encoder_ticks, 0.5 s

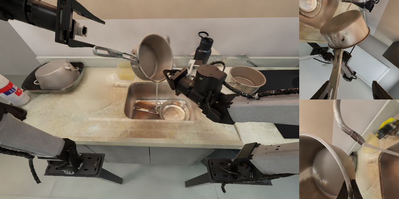R joints 43 76 29 42 6 73, 307 -43 388, 79 61 -10, 10 -29 -95, 8. L joints 0 86 107 -91 63 -52, 261 160 560, 15 -89 -43, 55 -28 78, 62. Camera -83 1 712, 61 4 -79, 4 -100 -2
2541,2918,2373,2526,2111,2884,8,2043,3028,3261,1016,2762,1458,62

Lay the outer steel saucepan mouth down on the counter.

2559,3024,2377,2778,2170,2902,0,2045,3026,3243,1034,2797,1430,62
